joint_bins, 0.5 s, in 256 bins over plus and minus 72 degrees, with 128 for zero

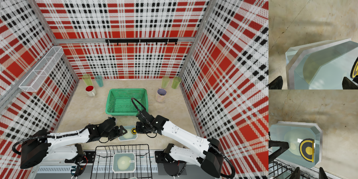R joints 51 62 48 -49 -7 50, 144 -93 124, 18 42 -89, 9 -91 -41, 28. L joints -58 71 29 -8 10 -72, 139 28 53, 19 -63 -76, 11 -75 65, 88. Camera -123 -72 866, 65 1 -76, 0 -100 -1

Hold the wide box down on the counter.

128 129 128 129 128 128 75 128 128 128 128 128 128 237
